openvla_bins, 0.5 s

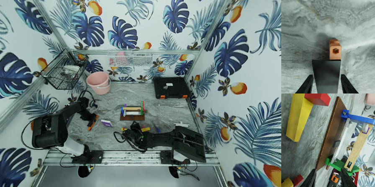R -43 251 743, -19 -27 95, -30 -90 -31, 42. L -422 232 804, 0 63 78, 97 19 -15, 48. Camera 808, 0 -63 -78

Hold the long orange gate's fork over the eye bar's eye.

128 128 128 128 128 128 118 128 132 134 128 128 128 134
